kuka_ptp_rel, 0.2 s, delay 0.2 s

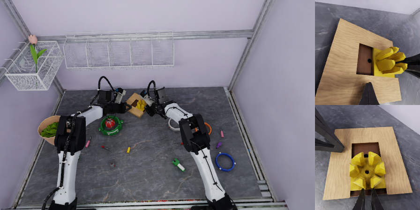R joints 23 145 115 -15 -22 -21, 570 -2 29, 47 59 -66, 79 -62 1, 11. L joints -11 140 103 -7 36 -6, 575 98 30, 46 -68 -57, -46 -73 50, 0. Camera -106 -60 888, 63 -1 -78, -2 -100 -1

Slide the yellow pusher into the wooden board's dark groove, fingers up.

R: PTP_REL {A1 0.29, A2 1.20, A3 2.22, A4 -0.89, A5 0.16, A6 0.24}
R: GRIP(9.9)
